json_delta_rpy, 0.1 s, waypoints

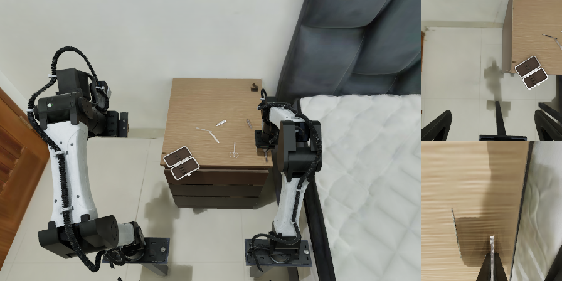R 390 -231 498, 1 -4 -100, -1 -100 4, 3. L 270 280 792, 47 2 -88, 3 -100 0, 94. Camera -157 -20 1374, 56 1 -83, 2 -100 0

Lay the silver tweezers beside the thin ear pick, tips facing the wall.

{"right": {"position": {"x": 12.9, "y": 0.3, "z": 24.3}, "rotation": {"roll": 2.3, "pitch": -6.4, "yaw": 0.8}, "grip": 0.00}, "left": {"position": {"x": -0.1, "y": -0.1, "z": 0.1}}}
